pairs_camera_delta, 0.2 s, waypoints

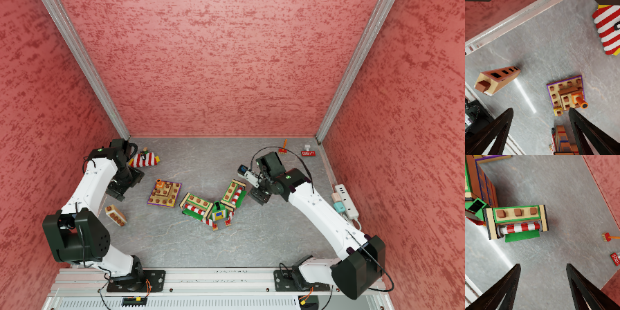R 94 129 800, -27 22 94, 53 -78 34, 68. L -412 139 825, -18 55 82, 42 -70 57, 84. Camera 893, 1 -63 -77

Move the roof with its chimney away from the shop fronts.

R: position x=+0 y=+0 z=+0 rotation rx=-0.1 ry=+0.0 rz=+0.0 grip=+1 | L: position x=+18 y=-8 z=+15 rotation rx=+0.4 ry=+11.2 rz=+11.5 grip=+6
